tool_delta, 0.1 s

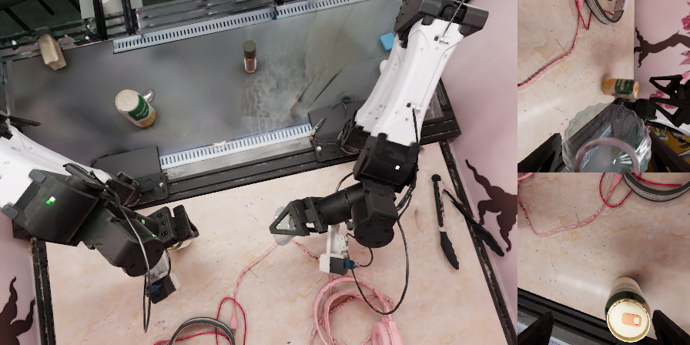R -172 583 -51, 33 90 -28, -87 17 -47, 91. L 60 592 -18, -78 52 -34, -53 -84 -5, 82. Camera 761, 0 99 16, 100 0 0

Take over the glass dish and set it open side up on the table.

R518477489518520483501 L506542498479504499495
